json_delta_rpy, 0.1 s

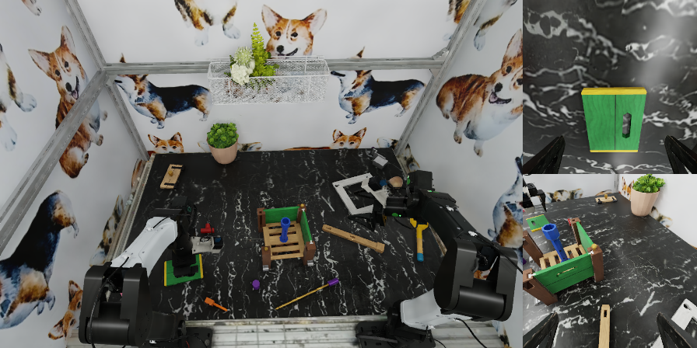R 327 -235 184, 38 82 -43, 91 -42 0, 94. L 219 287 70, 1 0 -100, -98 -18 -1, 94. Camera -130 61 891, 64 -1 -76, -3 -100 -1

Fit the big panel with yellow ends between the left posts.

{"left": {"position": {"x": 0.0, "y": -0.1, "z": -1.9}}}
